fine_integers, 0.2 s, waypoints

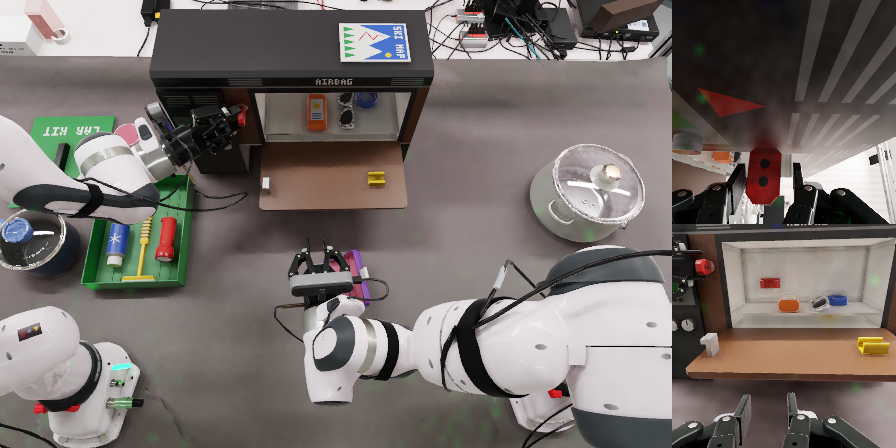R 262 9 177, 96 7 -26, 8 -100 0, 35. L 530 185 293, 54 -84 2, 2 4 100, 43. Camera -57 0 1049, 39 -4 -92, -3 -100 3
26229,928,17701,-24519,-953,-18863,3509,53000,18515,29283,14924,4655,4155,4338

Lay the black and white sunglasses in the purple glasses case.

26334,1027,17602,-24567,-1025,-18893,5967,53172,18377,29193,14847,4719,4366,4375
